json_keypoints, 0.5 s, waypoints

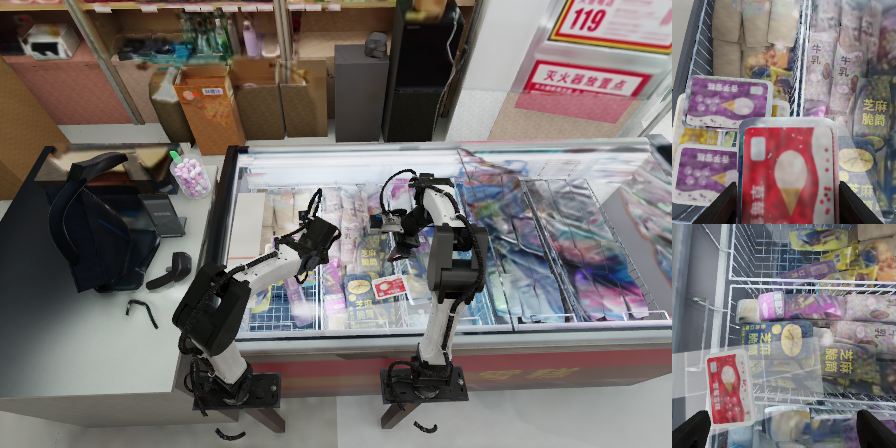R 353 -172 104, -5 50 -86, 100 5 -3, 93. L 350 56 88, 59 5 -81, 10 -100 1, 60. Camera -182 -7 991, 57 -2 -82, -3 -100 0
{"right": {"points": [359.6, -232.1, 207.7, 296.5, -174.9, 105.9, 409.6, -168.9, 102.2]}, "left": {"points": [279.9, 49.7, 184.6, 354.2, 15.8, 88.1, 346.3, 95.3, 87.1]}}

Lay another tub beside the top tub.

{"right": {"points": [272.7, -238.8, 146.8, 215.3, -192.4, 36.4, 326.3, -169.1, 47.3]}, "left": {"points": [310.3, 163.5, 179.3, 376.8, 124.9, 79.3, 375.2, 202.6, 78.5]}}
